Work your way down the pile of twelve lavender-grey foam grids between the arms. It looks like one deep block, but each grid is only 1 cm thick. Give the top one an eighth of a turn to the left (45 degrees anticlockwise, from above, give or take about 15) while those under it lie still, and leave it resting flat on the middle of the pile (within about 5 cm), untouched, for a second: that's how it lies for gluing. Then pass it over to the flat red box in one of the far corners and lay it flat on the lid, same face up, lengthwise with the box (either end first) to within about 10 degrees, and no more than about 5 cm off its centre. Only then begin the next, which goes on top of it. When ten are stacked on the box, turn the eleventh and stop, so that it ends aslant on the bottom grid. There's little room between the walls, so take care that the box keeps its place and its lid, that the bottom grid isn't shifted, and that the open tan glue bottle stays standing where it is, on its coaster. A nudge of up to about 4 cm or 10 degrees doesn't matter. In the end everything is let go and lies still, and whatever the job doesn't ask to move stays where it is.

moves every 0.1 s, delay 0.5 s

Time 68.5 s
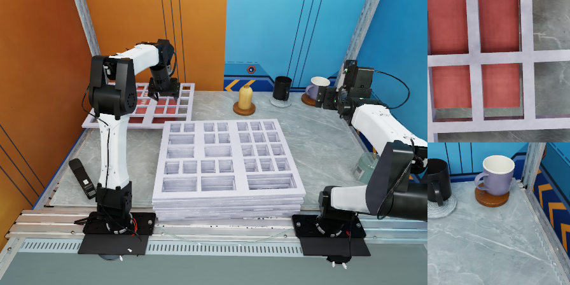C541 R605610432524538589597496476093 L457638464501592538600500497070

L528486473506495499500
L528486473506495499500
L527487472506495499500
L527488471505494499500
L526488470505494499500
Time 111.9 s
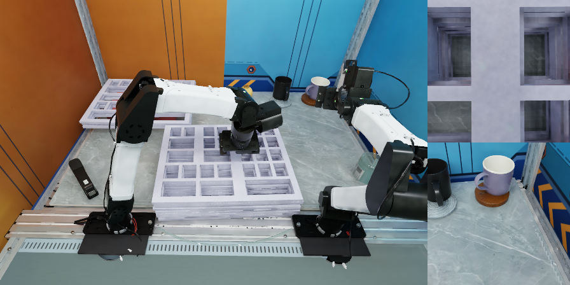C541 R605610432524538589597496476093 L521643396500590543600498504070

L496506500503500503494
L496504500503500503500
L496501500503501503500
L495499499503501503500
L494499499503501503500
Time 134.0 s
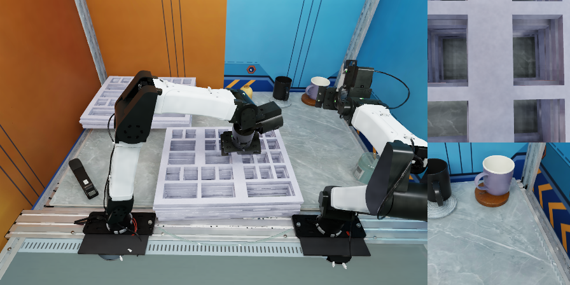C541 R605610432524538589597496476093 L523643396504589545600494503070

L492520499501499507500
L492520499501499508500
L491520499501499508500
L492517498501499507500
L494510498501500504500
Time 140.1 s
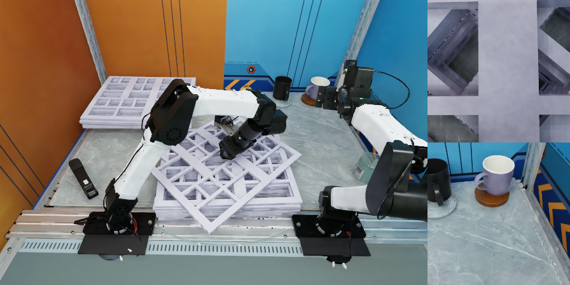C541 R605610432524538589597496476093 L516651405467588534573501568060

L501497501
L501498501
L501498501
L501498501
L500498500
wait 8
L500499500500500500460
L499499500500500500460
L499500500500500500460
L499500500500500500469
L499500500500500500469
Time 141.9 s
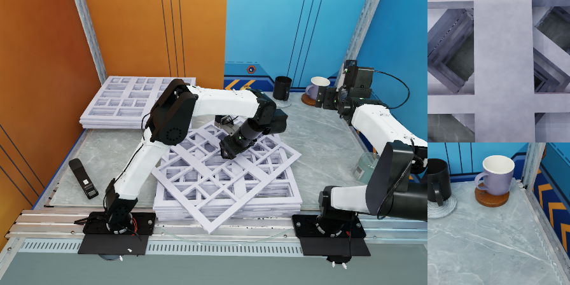C541 R605610432524538589597496476093 L516651405468588534574500568060

L499501500500500501469
L499493500
L499485500
L498469502500504501490
L497455505500507501490
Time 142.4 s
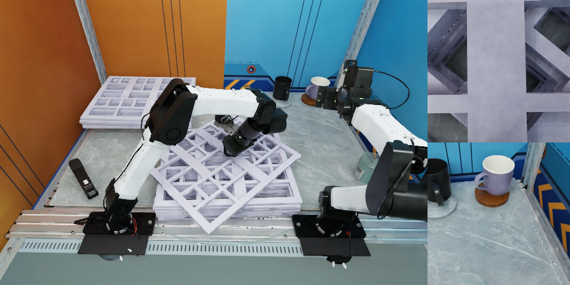C541 R605610432524538589597496476093 L516650405469588535574500568032

L489459514500510502490
L482467522499512503490
L474482531499510504490
L471493538499508505490
L473501540499508504490
L478503540500508502490
L481501540500509501490
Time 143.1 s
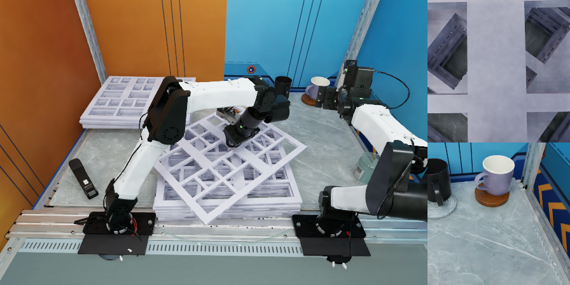C541 R605610432524538589597496476093 L518639406474589538578496563032

L482499541501509500490
L482498541501510499490
L480499540501511500490
L480499539501511499490
L481499539501512499490
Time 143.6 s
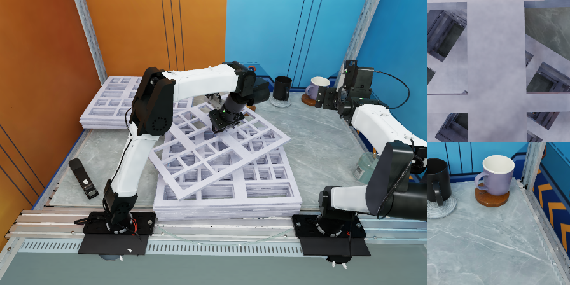C541 R605610432524538589597496476093 L506637419473589537582501557032

L482500538501513498490
L483500538501513498490
L483500538501513497490
L483499539501513497490
L482499538501513497490
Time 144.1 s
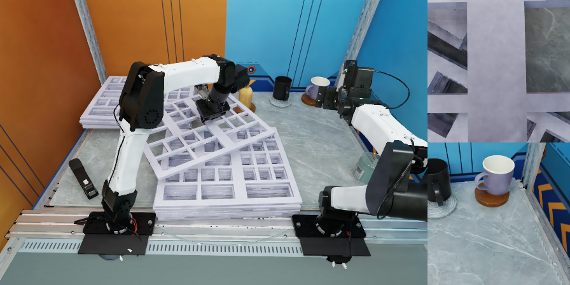C541 R605610432524538589597496476093 L495636433476588540587502550032

L482499538501514497490
L481499537501514497490
L481499537502514497490
L480499537502514497490
L481499538502514497490
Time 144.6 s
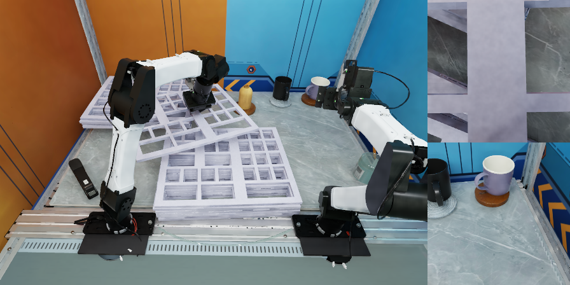C541 R605610432524538589597496476093 L484637446479589541592503540032

L480499538502514497490
L481499540502514497490
L481500543503514496490
L481503544503514496490
L479507543502514497490
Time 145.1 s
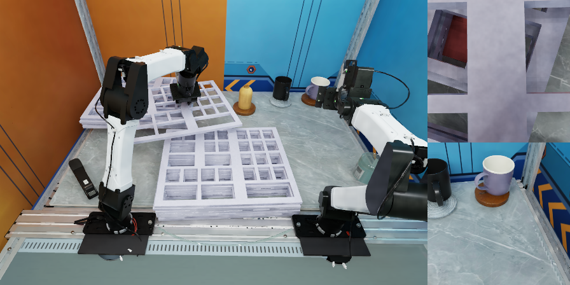C541 R605610432524538589597496476093 L472636457485589542596503529032

L479506542502514497490
L478505542503514497490
L477504541503514497490
L475504541503513497490
L474505540502513497490
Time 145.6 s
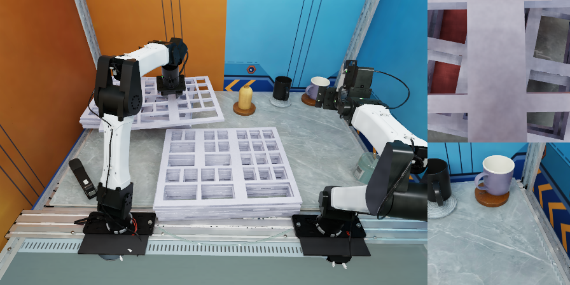C541 R605610432524538589597496476093 L461635466490589544598502519032

L473507538501511498490
L474509536500509498490
L484510527500507498490
L488513522499506497490
L490516519499505497490
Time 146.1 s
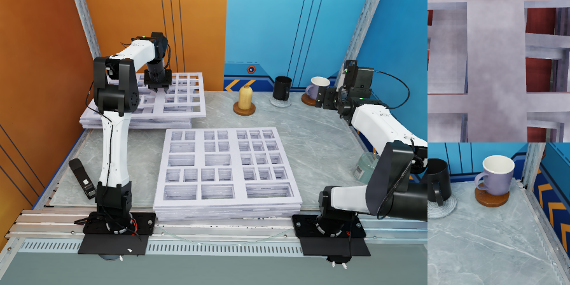C541 R605610432524538589597496476093 L447634479496589545600501506032

L493520520500504497490
L495526516500503497490
L498527512500503497490
L501525513501503497490
L501521514503502497490
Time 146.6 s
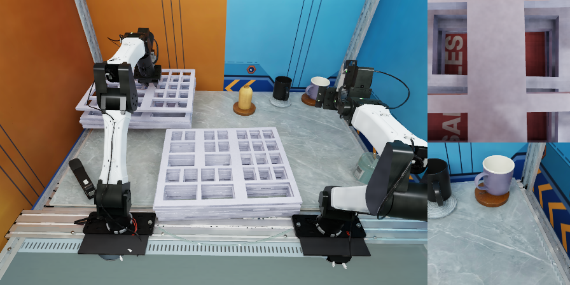C541 R605610432524538589597496476093 L437634488498589546600502501032

L500516516505502497490
L500514516505502497490
L500507511505501498529
L500504504503501498529
L499502502503501498526
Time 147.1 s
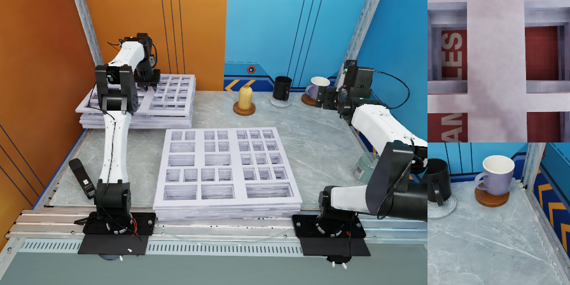C541 R605610432524538589597496476093 L436640489499591542600501499032

L499494507505501498500
L500491509506501498500
L500492510506501498500
L500493510506501498500
L500492510506501498500
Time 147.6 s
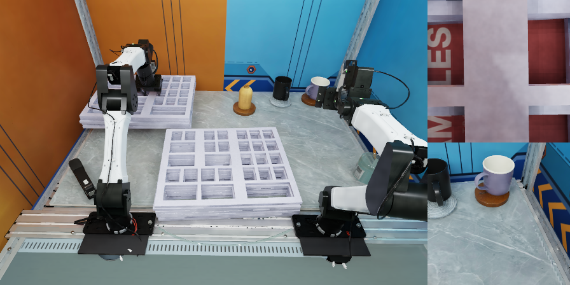C541 R605610432524538589597496476093 L436646489501591541600500498059

L499492510505501498500
L499494508504501499500
L499495505
L500496504
L501497502
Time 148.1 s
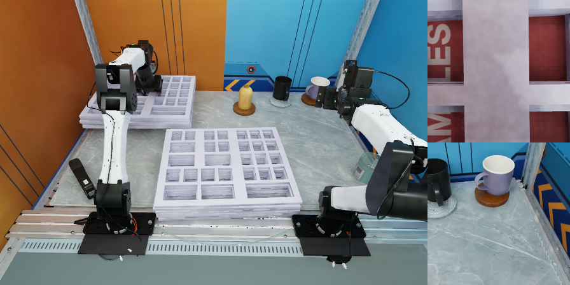C541 R605610432524538589597496476093 L436646489501591542600500498060

L501497501
L500498501
L500497501
L500498501
hold
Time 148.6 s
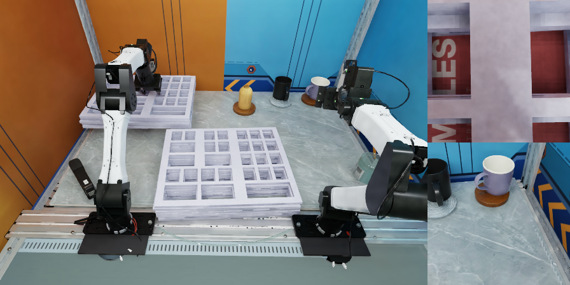C541 R605610432524538589597496476093 L436645491501589545600500498060

hold
L500502499
L500502499
L500502499
L500502499
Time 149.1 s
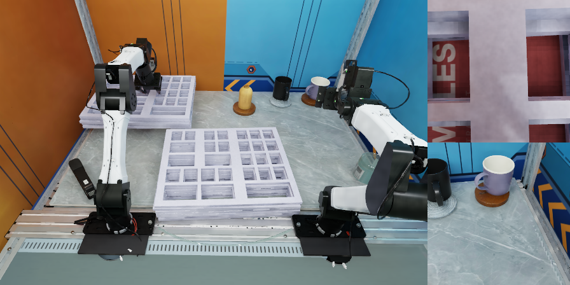C541 R605610432524538589597496476093 L436644492502589546600499497060

L500502499
L500502499
L500502499
L500502499
L500502499
L500494499
L500486499
L502475497
L505474493
L513490481495499500511
L520506472493499500511
L527516464493499500506
L533507465497499500500
L534495471503498500500
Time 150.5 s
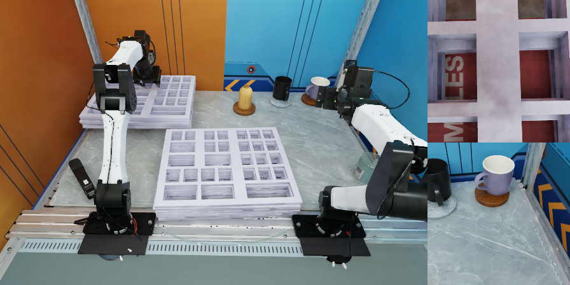C541 R605610432524538589597496476093 L436635493502586550600499497060

L532491476505497500500
L530494476505496500500
L529499475504496500500
L529503473502496500500
L529503472502496500500
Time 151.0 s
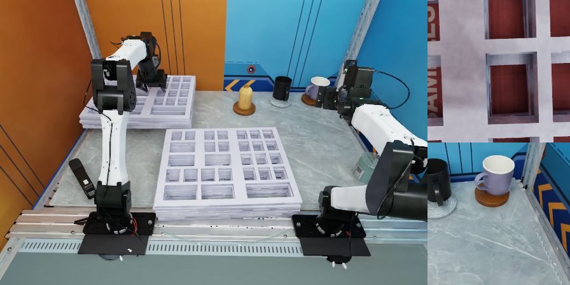C541 R605610432524538589597496476093 L444636480503591542600499496070

L529501472502495500500
L528502471502495500500
L527501471502495500500
L527503470502495500500
L526503470502495501500
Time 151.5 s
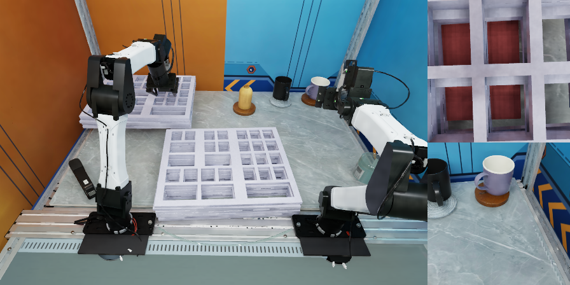C541 R605610432524538589597496476093 L456633468503590544600499496070

L527504469502495501500
L526504470501494501500
L525505469501494501500
L524505468501494501500
L522507466500494502500
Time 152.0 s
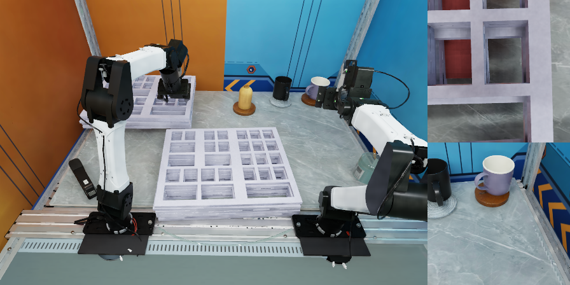C541 R605610432524538589597496476093 L469633455503589545600498497070

L522506465500494502500
L521507465499494502500
L520508464499494503500
L519508464499494503500
L518509463499494504500
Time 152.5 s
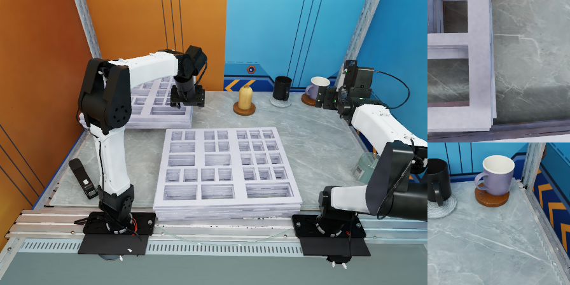C541 R605610432524538589597496476093 L482632443503588547600498498070

L517508463499494504500
L517508464499493504500
L517507465500493504500
L519506467500494504500
L520506469501494504500
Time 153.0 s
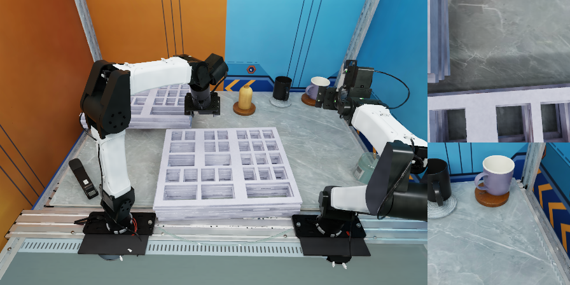C541 R605610432524538589597496476093 L495632430504588547600496499070

L521508470500494505500
L520511469500495506500
L520513469500495506500
L519513469500495506500
L517521472501495506500
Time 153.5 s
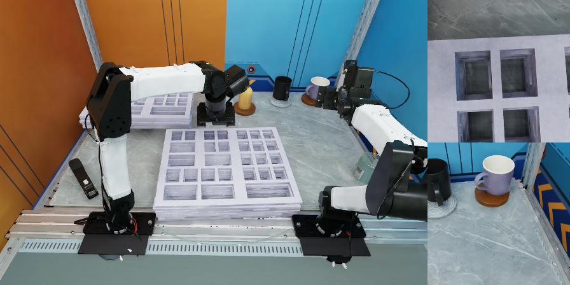C541 R605610432524538589597496476093 L506631416504588547600495500070

L514530475501495506500
L506539483501495507500
L501542491501496506500
L497543497502496506500
L497533499502497506500
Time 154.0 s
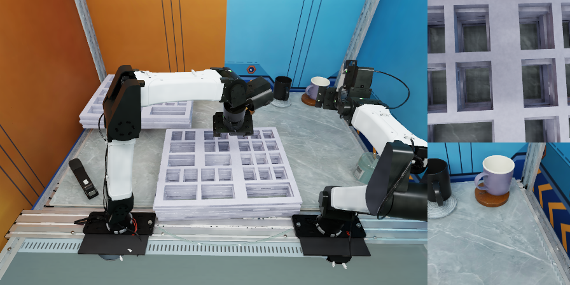C541 R605610432524538589597496476093 L518631403505588547600494500070

L498529501502498505500
L497527500502499505500
L495529499502499506500
L494528499502499506500
L494526499502499506500
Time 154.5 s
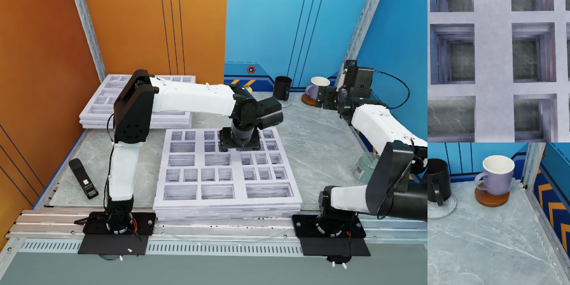C541 R605610432524538589597496476093 L522640397502589545600496503070

L495525499502499506500
L494525499502499506490
L494526499502499507490
L493525498501499507494
L493522498501499507500
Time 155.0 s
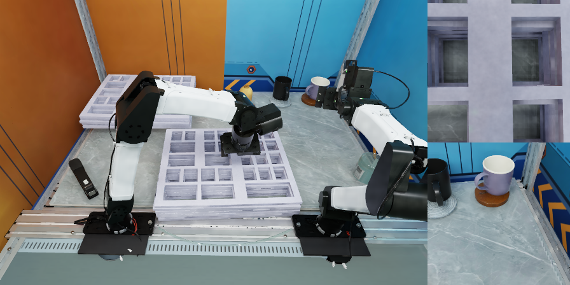C541 R605610432524538589597496476093 L523645397503589546600495504070

L492519498501499507500
L492518498501499507500
L492518498501499507500
L492516498501500506500
L494509499501500504500
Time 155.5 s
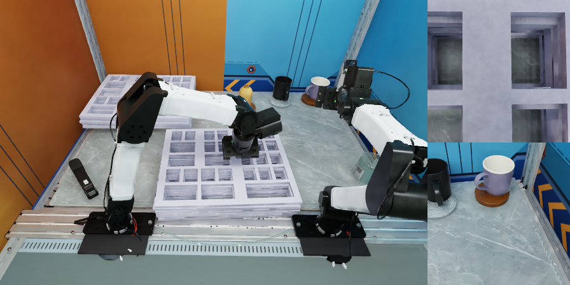C541 R605610432524538589597496476093 L523648398503589546600494504061

L497502500
L500498501
hold
hold
hold
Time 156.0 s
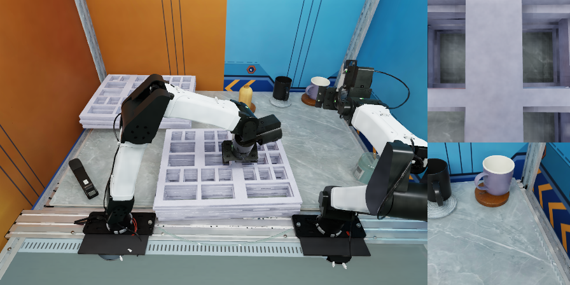C541 R605610432524538589597496476093 L522653397499589546600499504061

L501499500500500500460
L501499500500500500460
L501499500500500500460
L501499500500500500469
L501499500500500500469
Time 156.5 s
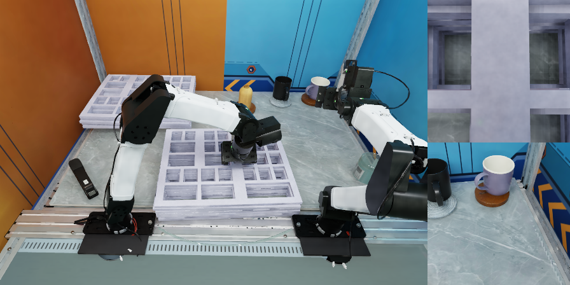C541 R605610432524538589597496476093 L521653397498588547600500505061

L501499500500500500469
hold
hold
hold
hold
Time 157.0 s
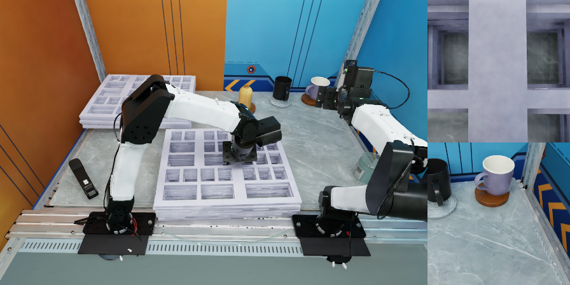C541 R605610432524538589597496476093 L521653397498588547600500505032

hold
L499492501500497500490
L498484502500495500490
L496481505500488500490
L491482507500482500490
L486491509500478502490
L481498509499476503490
L479502510499474503490
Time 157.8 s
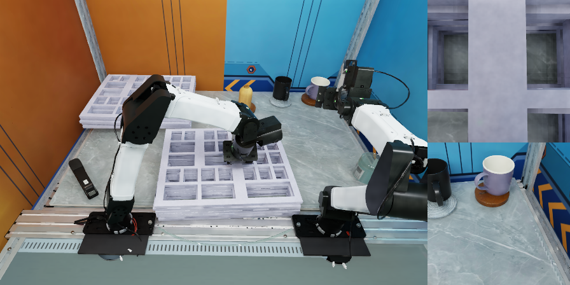C541 R605610432524538589597496476093 L522652397498588547600500506032

L478502512499473503490
L480500511500473503490
L481500509500473503490
L481502508500473503490
L481506507499473503490
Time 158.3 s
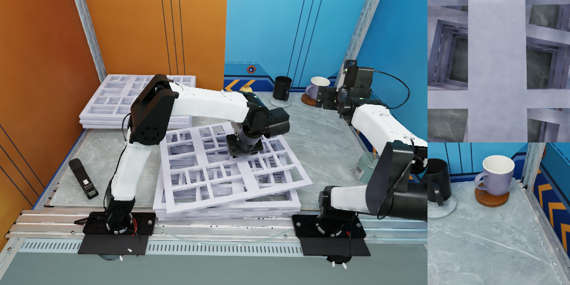C541 R605610432524538589597496476093 L523646399492588546597497522032

L481509505499478503490
L483511502498483503490
L485511499497488503490
L488509498497492502490
L490509499497494502490
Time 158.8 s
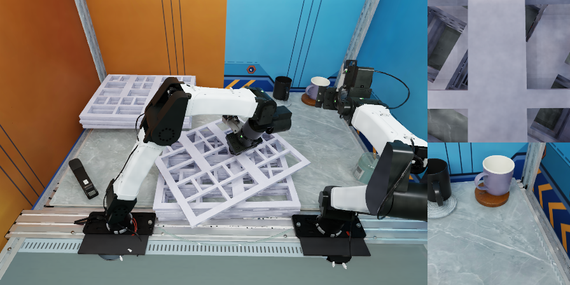C541 R605610432524538589597496476093 L521646403478588542586497551032

L491510499497496502490
L491512499496497502490
L491511499496497503529
L491511499496498503529
L491510499496498502526
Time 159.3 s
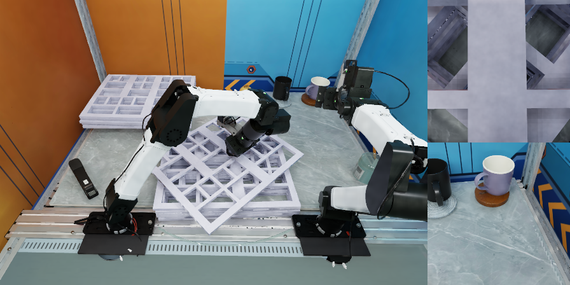C541 R605610432524538589597496476093 L518649405470587538574496567032

L491508499496498502500
L491508499496498502500
L492507499496498502500
L493506498497498502500
L497505498498501501500
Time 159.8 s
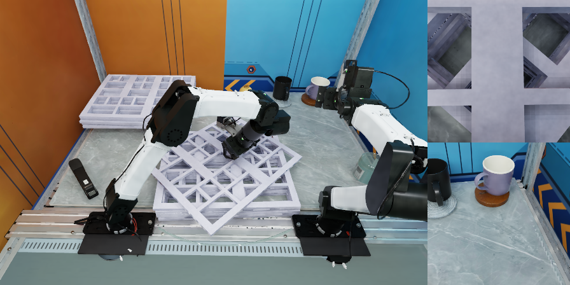C541 R605610432524538589597496476093 L518650405469587538573496568059

L500505497499503501500
L502503498
L503500499
L503498499
L503498499
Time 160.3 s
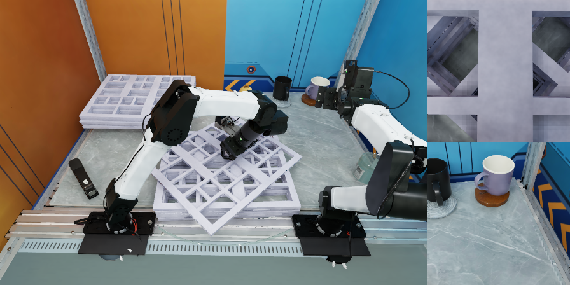C541 R605610432524538589597496476093 L517652405468588535572499569060

L503497499
L503498499
L503498499
L502498500
L501497500
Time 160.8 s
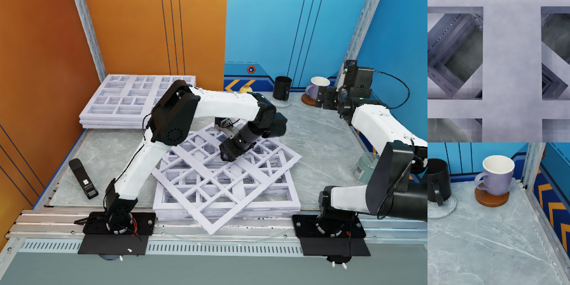C541 R605610432524538589597496476093 L516653405467588535573500569060

L501497500
L501498500
L501498500
L501498500
L501498500
L501498500
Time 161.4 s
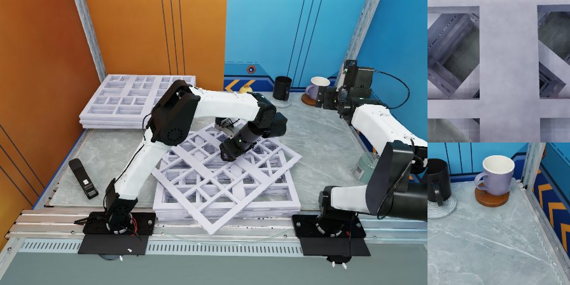C541 R605610432524538589597496476093 L516653405467588535573500568060

L501498500
L501498500
L500498500
L500498500
L500498501
L500498501
L500498500
L500498501
L500498501
L500498501
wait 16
L500500500500500500460
L500500500500500500460
L500500500500500500460
L500500499499500500469
L500500499499500500469
L500500499499500500469
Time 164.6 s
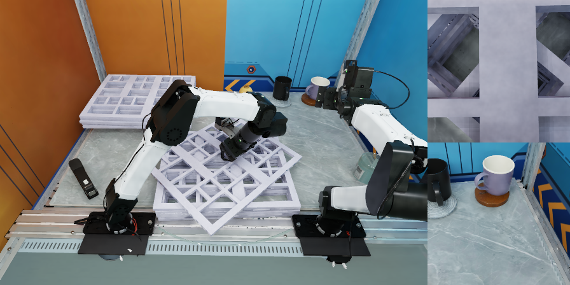C541 R605610432524538589597496476093 L516653405468588535574500568051

L500492499
L500483499
L499464499499504501490
L496451498499508502490
L489451505498512504490
L481457512498514505490
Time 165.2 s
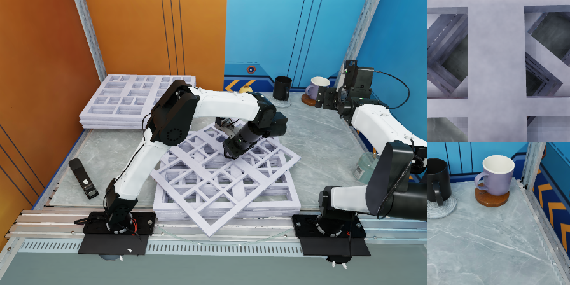C541 R605610432524538589597496476093 L516653405468588536574499568032

L474476522498513507490
L470490533498510507490
L470500539499508506490
L473506540499508505490
L477506539500509503490
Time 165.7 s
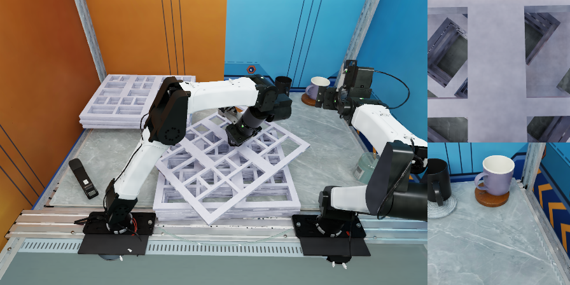C541 R605610432524538589597496476093 L520640406475589539577494564032

L480504539501509502490
L480503540501510501490
L480502540501510501490
L479503539501511501490
L479504538501511500490
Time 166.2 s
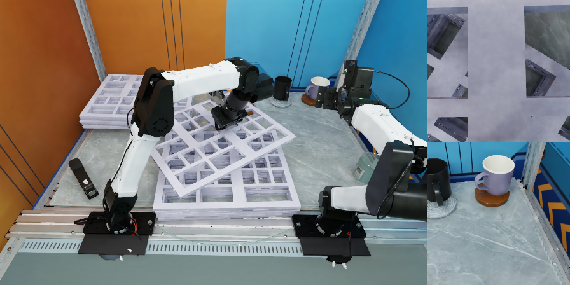C541 R605610432524538589597496476093 L509633417475589539583499556032

L479504537500512500490
L480504537500512499490
L481504537500512498490
L481505536500513498490
L481504535500513498490
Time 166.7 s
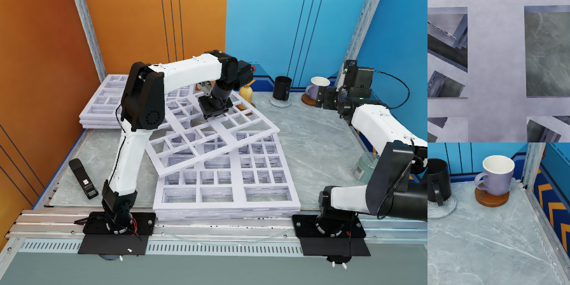C541 R605610432524538589597496476093 L499633431477588541587500549032

L481503535501513498490
L480503535501513498490
L479503535501513498490
L479503535501513498490
L479503536501513498490
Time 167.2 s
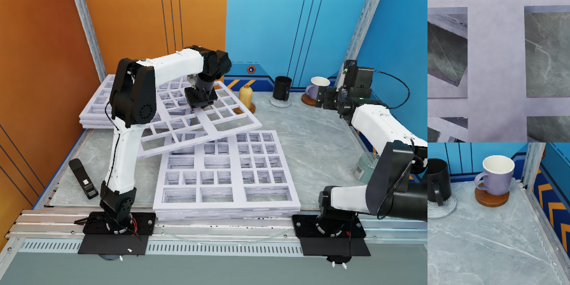C541 R605610432524538589597496476093 L486633446480588543592502539032

L480503537501514497490
L480503539502514497490
L480506541502514497490
L480511541501513498490
L479513540501513498490
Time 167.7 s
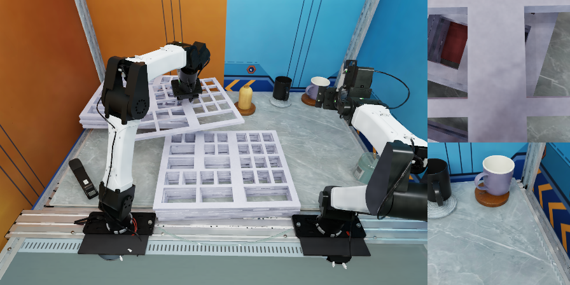C541 R605610432524538589597496476093 L475633456485589544596502529032

L479512540501513498490
L477510539501514498490
L476509540502514497490
L475511537501513498490
L474513534500512498490
